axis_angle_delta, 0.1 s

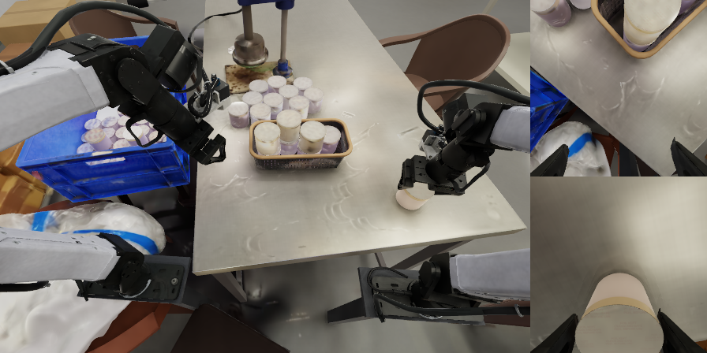R 238 -336 54, 13 -2 -99, -15 -99 0, 70. L 250 160 173, 29 -22 -93, -62 -79 0, 91. Camera -80 -1 562, 55 6 -83, 6 -100 -3

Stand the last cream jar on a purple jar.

right position: 1.2 -0.2 1.7; rotation: -0.09 -1.00 0.00 3.5; gripper: 5.8
left position: 0.0 0.0 0.0; rotation: 0.01 -0.96 0.26 0.1; gripper: 9.2
